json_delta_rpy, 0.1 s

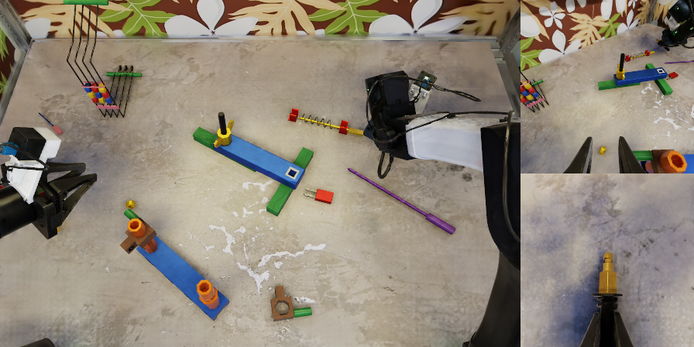R 471 -274 22, 56 -36 -74, -56 -83 -2, 12. L 279 265 186, 69 -59 -42, -65 -76 0, 24. Camera -6 -5 720, 48 1 -88, 1 -100 -1

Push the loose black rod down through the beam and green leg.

{"right": {"position": {"x": -9.6, "y": 2.2, "z": 11.8}, "rotation": {"roll": 3.4, "pitch": 1.5, "yaw": 0.1}, "grip": 0.00}}
